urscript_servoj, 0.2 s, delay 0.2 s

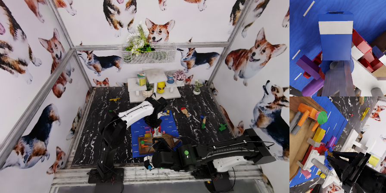R joints 91 79 58 -39 48 -55, 115 14 196, 73 37 -58, 37 50 79, 33. L joints -48 113 96 -70 1 -6, 256 20 109, 0 -2 -100, -65 -76 1, 20. Camera -145 74 863, 66 -1 -75, -3 -100 -2
servoj([1.5823, 1.3754, 1.0154, -0.6797, 0.8347, -0.9654]) # right
rq_move(161) # right
servoj([-0.8305, 1.9786, 1.6711, -1.2294, 0.0182, -0.1104]) # left
rq_move(199) # left

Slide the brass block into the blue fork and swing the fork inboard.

rq_move(158) # right
servoj([-0.8512, 1.9705, 1.6632, -1.2063, -0.0007, -0.3407]) # left
rq_move(255) # left
